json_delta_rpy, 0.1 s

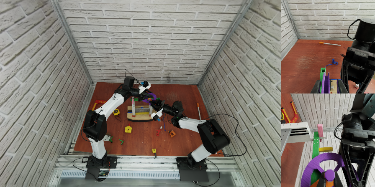R 345 -25 235, 41 91 5, 0 -6 100, 12. L 382 -24 282, 4 -96 -26, -100 -4 0, 25. Camera -107 56 915, 62 -1 -79, 1 -100 2

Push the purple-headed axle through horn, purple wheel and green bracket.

{"right": {"position": {"x": 0.6, "y": 1.3, "z": 0.0}, "grip": 0.06}}
